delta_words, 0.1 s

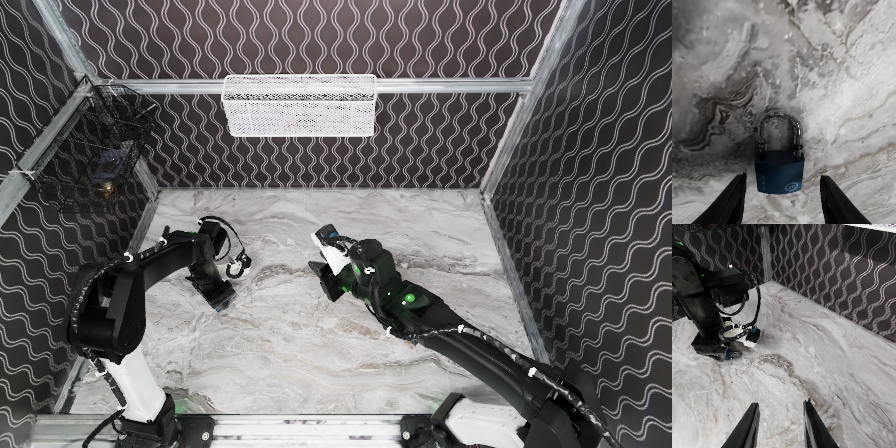R -38 632 410, -65 40 64, 70 0 71, 32. L -317 860 437, -1 100 -2, 71 -1 -70, 56. Camera 892, 0 78 63, 100 0 0

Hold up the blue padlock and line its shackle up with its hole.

R right 0 tipaway 0 open 1 L down 12 away 5 tipaway 1 open 1
